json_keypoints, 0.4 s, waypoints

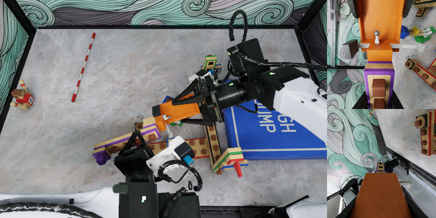R 241 -34 229, -19 93 -30, -32 -35 -88, 62. L 171 63 217, 92 9 -39, -33 -35 -87, 31. Camera -3 7 717, 45 0 -89, 0 -100 0
{"right": {"points": [264.5, -146.1, 265.9, 254.2, -19.7, 265.4, 228.0, -48.6, 193.4]}, "left": {"points": [60.9, 52.1, 263.4, 162.5, 53.8, 194.8, 179.5, 71.8, 239.2]}}

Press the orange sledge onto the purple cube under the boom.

{"right": {"points": [264.3, -146.0, 264.8, 257.3, -16.1, 273.4, 224.4, -52.0, 183.8]}, "left": {"points": [61.0, 51.3, 263.9, 164.1, 55.7, 199.7, 177.1, 69.2, 232.9]}}
